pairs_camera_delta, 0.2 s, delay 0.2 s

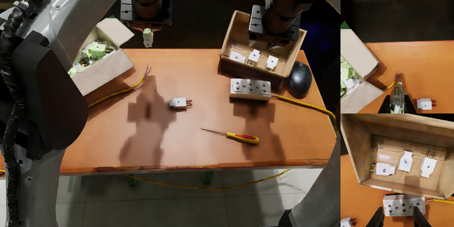R 218 -170 581, 1 22 98, 97 22 -6, 39. L -52 -199 552, -8 11 99, 100 4 7, 19. Camera 564, 1 -46 -89

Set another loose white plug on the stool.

R: position x=+0 y=+0 z=+0 rotation rx=-0.1 ry=+0.0 rz=+0.0 grip=+1 | L: position x=+57 y=+23 z=+53 rotation rx=-0.3 ry=-0.8 rz=+9.9 grip=-19
